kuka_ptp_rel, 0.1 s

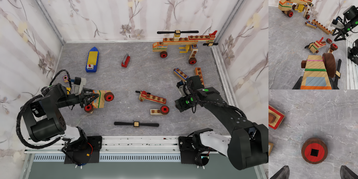R joints 15 66 37 -46 -3 -12, 211 -248 62, 24 11 -97, 43 -90 0, 77. L joints 23 86 41 -67 78 83, 228 230 155, 35 -92 -19, -80 -40 46, 31. Camera -127 9 879, 47 2 -88, 1 -100 -2

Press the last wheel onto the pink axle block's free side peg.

R: PTP_REL {A1 0.01, A2 1.21, A3 -1.01, A4 2.17, A5 0.00, A6 0.02}
R: GRIP(77.7)
L: GRIP(0.0)
